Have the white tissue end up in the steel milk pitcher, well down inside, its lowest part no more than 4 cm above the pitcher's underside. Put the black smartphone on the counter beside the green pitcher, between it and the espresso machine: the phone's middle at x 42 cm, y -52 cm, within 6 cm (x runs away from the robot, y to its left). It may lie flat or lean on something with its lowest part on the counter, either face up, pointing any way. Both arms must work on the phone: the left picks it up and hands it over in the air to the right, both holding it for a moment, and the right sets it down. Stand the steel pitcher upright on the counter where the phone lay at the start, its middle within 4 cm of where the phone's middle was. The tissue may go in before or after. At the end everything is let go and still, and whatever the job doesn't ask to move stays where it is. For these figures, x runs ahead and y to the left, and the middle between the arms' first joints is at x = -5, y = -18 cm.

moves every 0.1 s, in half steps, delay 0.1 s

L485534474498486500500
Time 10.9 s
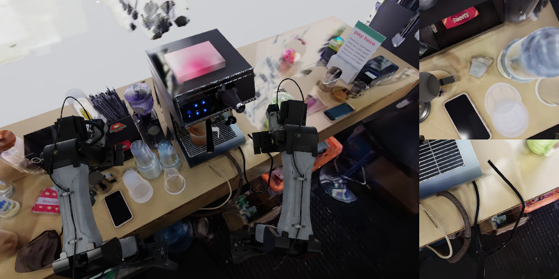C557 R548663351496587550599499510092 L412667341497589545600500508092

L472568447496472499500
L461588424496460499500
L456584419500456500500
L459586422500454500500
L463590425498454500500
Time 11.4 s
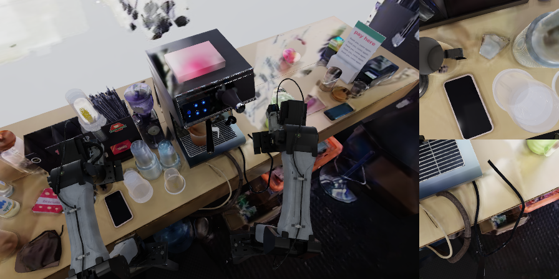C557 R548663351496587550599499510092 L407683329490591541597499526092

L472598431498456500500
L475602433498458500500
L485606435498460500500
L491610439498460502500
L494570460498470502500
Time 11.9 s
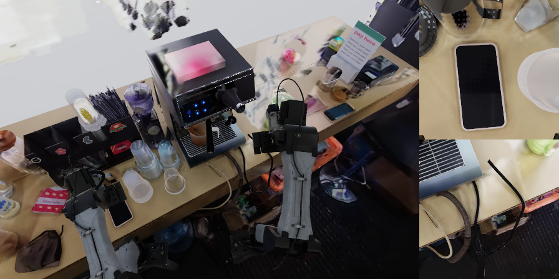C557 R548663351496587550599499510092 L403706315481592535587499549092

L492530478500480502500
L489502496503488503500
L490498498503492503500
L492498498502494502500
L492498498502494502500
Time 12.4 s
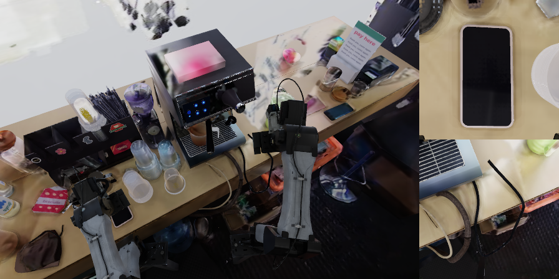C557 R548663351496587550599499510092 L403712311479592532583500556092

L494498499
L496500499
hold
hold
hold
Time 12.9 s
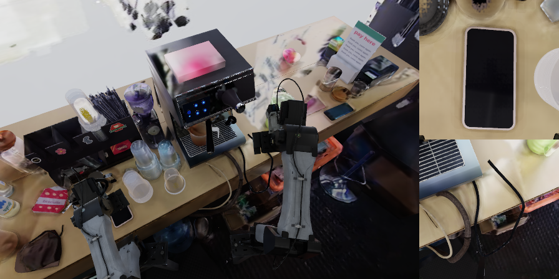C557 R548663351496587550599499510092 L402712311477592532581500558092

hold
L491526512
L483552523500502500500
L488554516
L491564514495504495500
L487568524497506497500
L492556519497508497500
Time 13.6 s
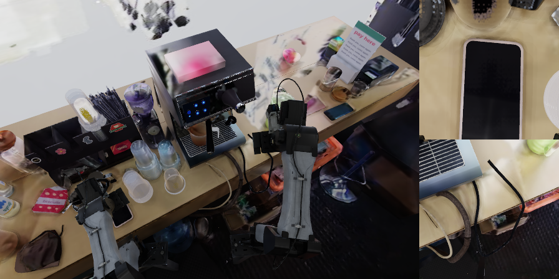C557 R548663351496587550599499510092 L398721316475591534580500560092

L498556512495508495500
L497550514497508497500
L500550510497508497500
L505546503495508495500
L506536501497508497500
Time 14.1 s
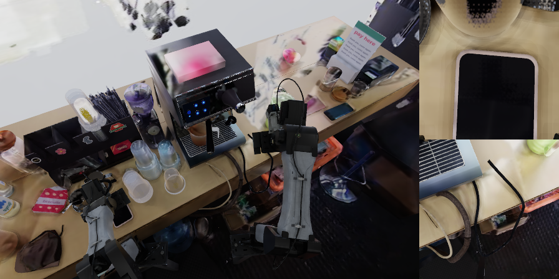C557 R548663351496587550599499510092 L395732319475591533581501559092

L506532499497506497500
L508524500498506498500
L508522500499506496500
L508520500499506496500
L508520500497506497500
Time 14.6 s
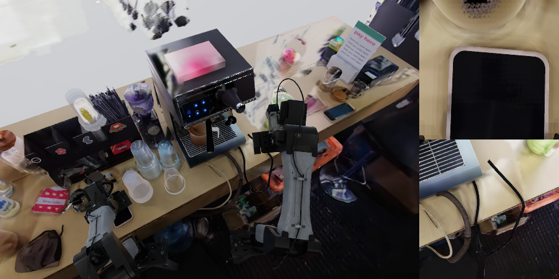C557 R548663351496587550599499510092 L395737319475591533581501559092

L511518498498508498500
L513518497498508498500
L513514497498508498500
L510508500498506498500
L507502504498506498500
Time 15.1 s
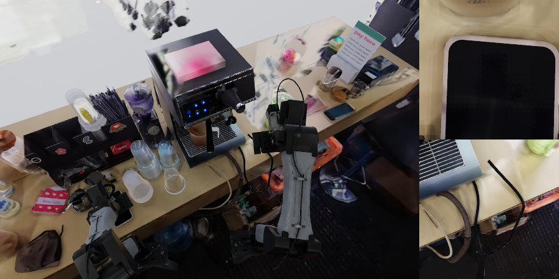C557 R548663351496587550599499510092 L395740318475591532581501559092

L507502504498506498500
L507502504500506498500
L507502506500506498500
L507502504500506498500
L505502503498506498500
L505502503
L503502503500504498460
L504502501500504498460
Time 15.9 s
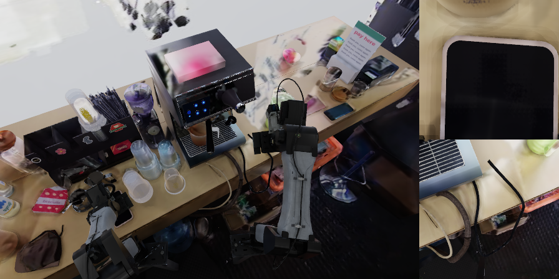C557 R548663351496587550599499510092 L396740318476591532582501558085

L500498498498502500460
L502498498498502500460
L502498500498502500460
R469498491503500517500 L501462486500500500490
R438498485507502536500 L500426473
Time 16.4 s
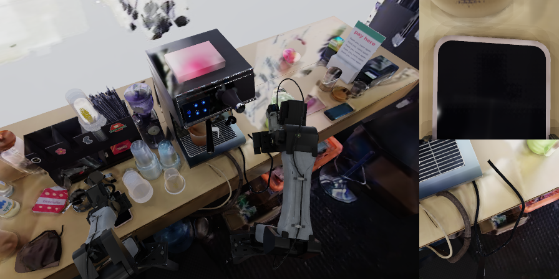C557 R548663351495587550599499510092 L396740318477592532582500557079

R409494477510502551500 L499388477507498504490
R393486475512502560500 L488362499523496509490
R389484472511502564500 L499346516538496506490
R389488472508502567500 L517346518543494499490
R390490470506502569500 L536346522551496492490
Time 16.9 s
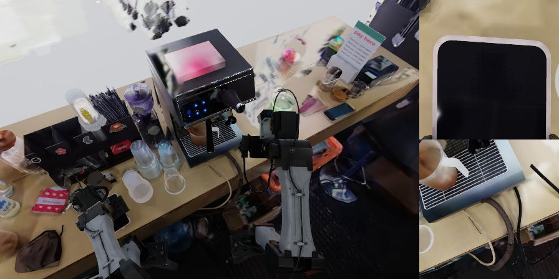C557 R533663347473578556596526511092 L401723310482593532581496558079

R390490469502502568500 L548342524555494489490
R393492463498500567500 L558342525559492484490
R400494462494500566500 L562344523558492478490
R406498460490498565500 L571354523558494469490
R411500459487496563500 L579366523555496463490
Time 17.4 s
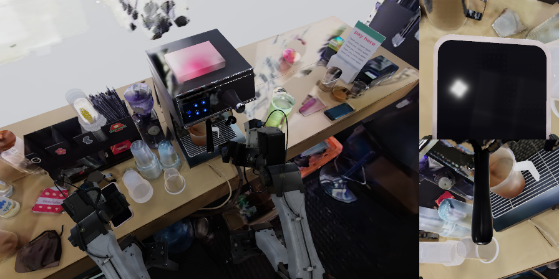C557 R512661343445556561579559516092 L412696311488581557579472555079

R415502455483494562500 L589376523552500456490
R418504454479492559500 L597382523550504449490
R424508453476490556500 L608396523546510438490
R428510452472486553500 L614406520543514431490
R435512451469482551500 L618416521541518423490
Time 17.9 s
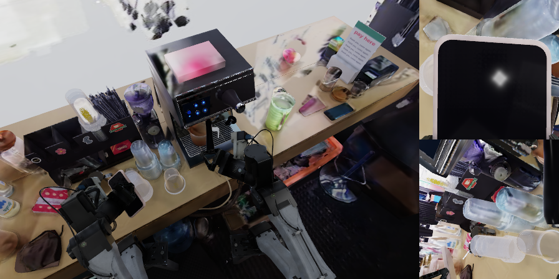C557 R495660335424532556550585519092 L428679315511563577568439541079

R437514448467476550500 L625430516535520413490
R440518444465472548500 L625458510520522404490
R441518440464468545500 L619470507511522400490
R443516439464466545500 L602476511503516400490
R443518439464466544500 L591478515500514402490
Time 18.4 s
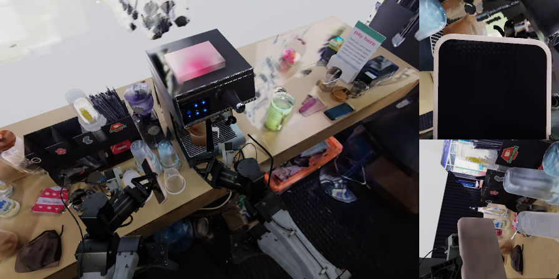C557 R483662327409510540516598514092 L455666321555522580536407501079

R463518453469476528500 L544488513490500430490
R482518472475486511500 L504498509482490457490
R492508488485492505500 L482486508490484478490
R496500491493494503500 L485476503499490484490
R496502491496494501500 L490476500504494489490
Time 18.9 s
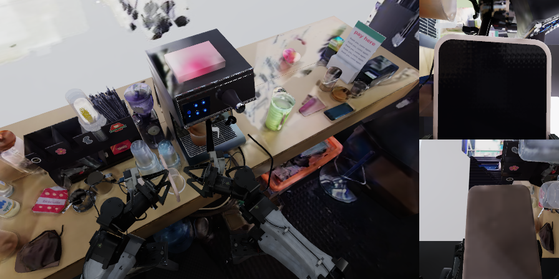C557 R478663321404500529500600501092 L464667323564506576505400504079

R495502493 L492476498504494491490
R497502495 L492484498503496495490
R497502495 L494488499503496497490
R497502497 L498490498
L498492498
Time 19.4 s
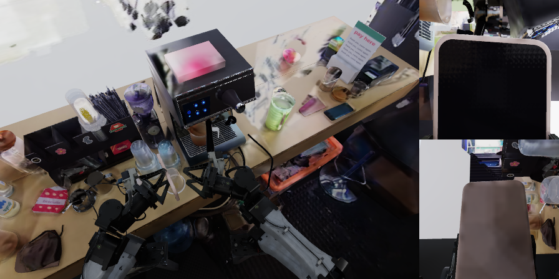C557 R477664320404500527500600500092 L463665323562503578500400503079

L500494498
L502494498
L502496498
L502496498
L502496498
L502496498
L500496498
L500496498
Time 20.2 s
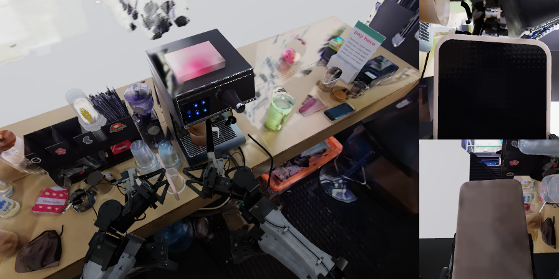C557 R477664320403500526500600500092 L463664323562502578500400503079

L500496500
L500496498
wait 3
L500496500
hold
R490502490
R478502477
R473500474
R477498481502508502500
R489498496502512502500
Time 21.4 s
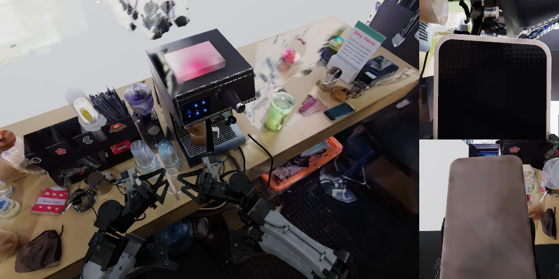C557 R473664314402500521500600500092 L463664323562502578500400502079

R494498501500512500500
R496498501500512500500
R495496497500508500500
R498496500500508500500
R498496500500508500500
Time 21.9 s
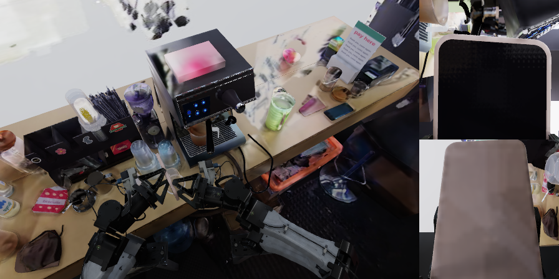C557 R470664311403500523500600500092 L463664323562502578500400502079

R497496497500506500500
R497496495500506500500
R498496498500506500500
R500494502500506500500
R503496507500506500500
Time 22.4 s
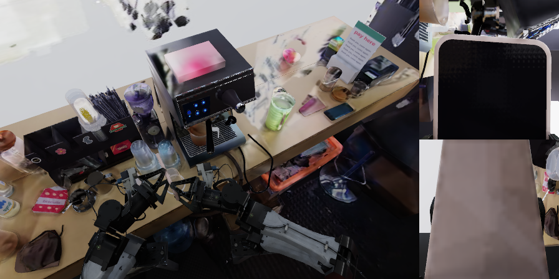C557 R469665309403500524500600500092 L463664323562502578500400502079

R503496507
R503496505
R503496505
R503494503
R502494502
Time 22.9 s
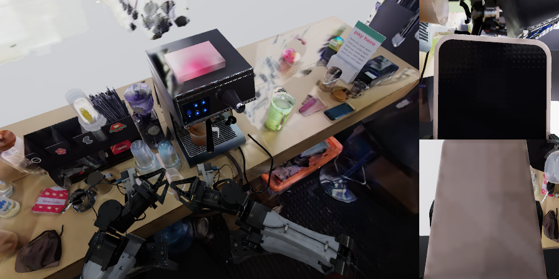C557 R469665310403500526500600500092 L463664323562502578500400502079

R502490500
R502490500
R502490498
R500490500
R500492500
R500492500
R500492500
R500492500
R500492500
R500492500
R500496500
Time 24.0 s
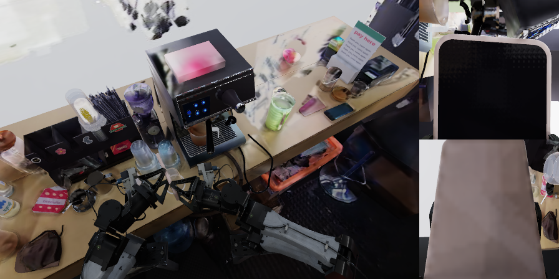C557 R469665310403500526500600500092 L463664323562502578500400502079

hold
R500498500502500502460
R500500500502500502460
R500502500500500500460
R500502500500500500460
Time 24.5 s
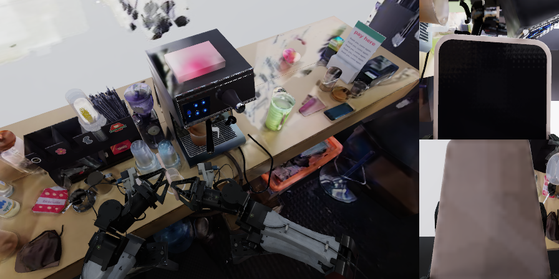C557 R469664310404500526500600500081 L463664323562502578500400502079

R500502500500500500460
hold
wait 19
L500500500500500500514
L500500500500500500513
L500500500500500500512
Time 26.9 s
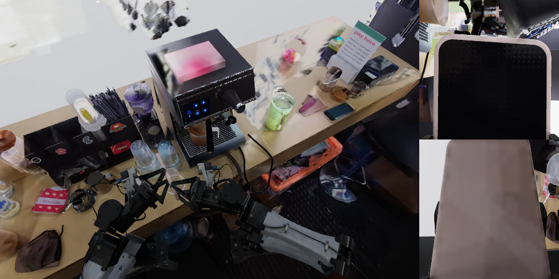C557 R469664310404500526500600500081 L463663323562501578500400502085

L500506500
L500506500
L500506500
R522500523 L485506493
R541502548 L470506486
R552530534506496493490 L467498483498500502500
R550552494511486486490 L478490479493504503500
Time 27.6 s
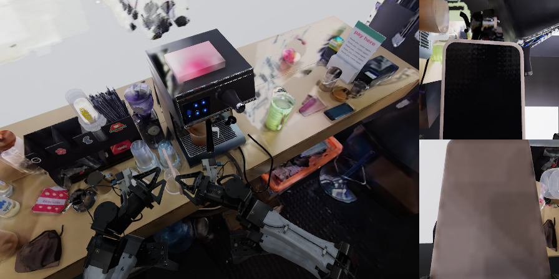C557 R473666317405501531501600499081 L458663323558501581499400502091

R545582442521476478490 L492478488489502504500
R542596419532474474490 L498468498485496505500
R546600418539476471490 L493474515478490508500
R549596431543480470490 L482488527476482509500
R560576460547480471490 L462506535471476512500
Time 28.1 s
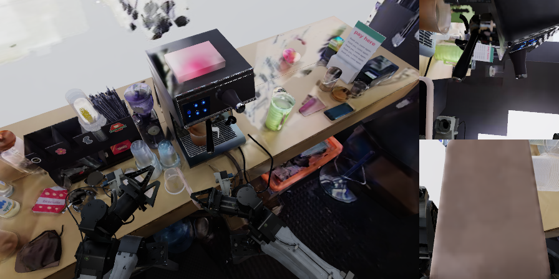C557 R485687307404516524519598508081 L456656320556509582500401511091

R571560484549478472490 L452520533468476516500
R581536511551476472490 L442528533468478518500
R582516509554462475490 L442534531468482518500
R574474520567448484490 L448536526468490518500
R583454540579446486490 L450538522468494516500
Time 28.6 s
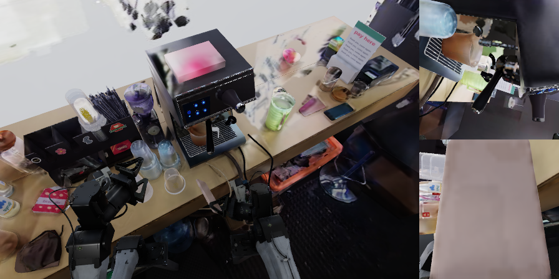C557 R502709308413543524547588511081 L444659326538534586503407535091

R605454571581450483490 L453536521470496516500
R628456599586454479490 L455536517472498515500
R646456621589454476490 L458534516477498513500
R663460637590454472490 L456536515477498513500
R677468648589454468490 L461534512477498512500
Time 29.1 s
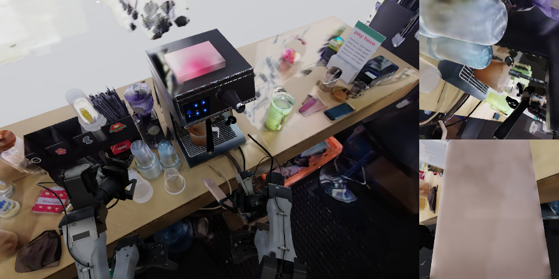C557 R513707314416551517554579529081 L434666330527555579506417555091

R683476649586454463490 L459534512479498512500
R674484641580456460490 L459534510479496512500
R648486621570462460490 L458534507479494512500
R619484603555470465490 L458534507479494512500
R615482604545478469490 L456536507477492512500
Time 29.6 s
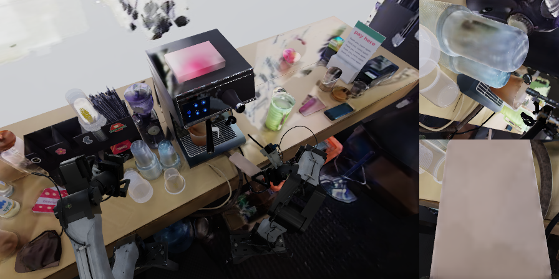C557 R546706342425563522559547566081 L427670332523566572508425566091

R616484606539482471490 L454538507475492511500
R616484606536486473490 L450540506475492513500
R614486606534488475490 L446542505473490513500
R613486606534488476490 L442544504470490514500
R590498605528490482490 L440544504468490514500
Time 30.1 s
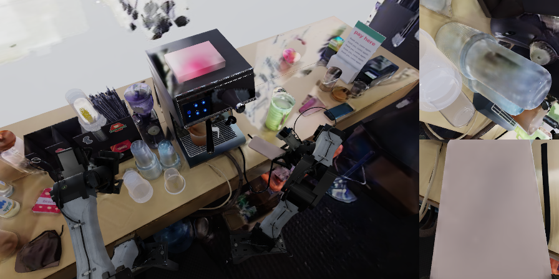C557 R570705364438573529557517580081 L419677336515577561507437577091

R567510600523492487490 L438544503468490514500
R531526595515494495490 L438546503468488514500
R509538594512498501490 L438546501468488516500
R483546588507498506490 L439546499466488515500
R472548584502500511490 L437546499467488513500
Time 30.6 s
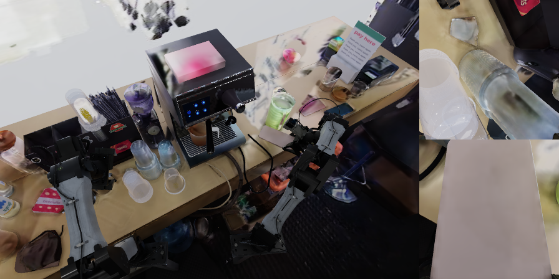C557 R583713382447577534554500584081 L409683339506588548505452588091

R476550566501502513490 L437548499467488513500
R483552552502504511490 L437546497467488513500
R487554532501506513490 L438546495465488513500
R486558519499504512490 L438544495465488513500
R480562506497502516490 L436546495465488513500
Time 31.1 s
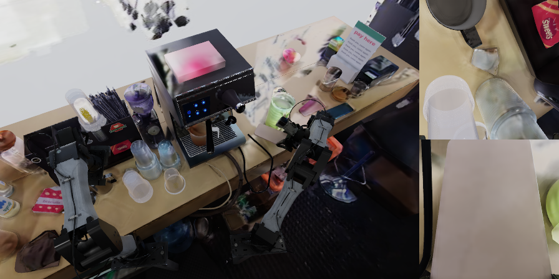C557 R582725394448577536553496584081 L398691342497595531502469595091

R477564501494502517490 L436546495465486513500
R475554501495502515490 L436546493465486513500
R475542501497502516490 L436546493465486513500
R475536503497500516490 L436544493465484513500
R477536503497500516490 L437544491465484513500
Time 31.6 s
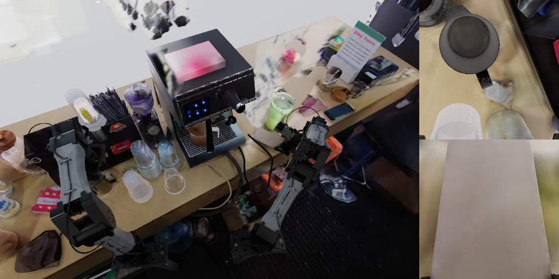C557 R582736395448577536554497584081 L387698345488598513498487599091

R477528501497500514490 L454534486473486511500
R477516501499500514490 L471522482480490506500
R480512498497500514490 L482512480487492503500
R480512496497500514490 L487510483489494502500
R480510498497500514490 L490514481489494502500
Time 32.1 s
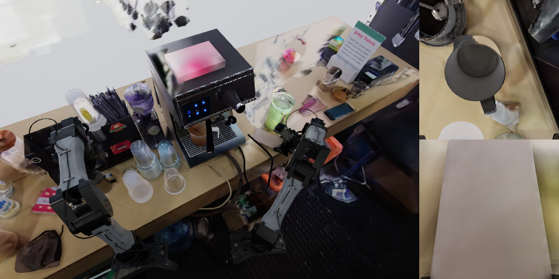C557 R582739396447577536554497584081 L382701346483599503494496600091

R478512497495500513490 L490514481490494500500
R482510496496500511490 L491514484492496500500
R486506497498500508490 L496510489494498499500
R492502498 L501508494
R495502497 L503506497
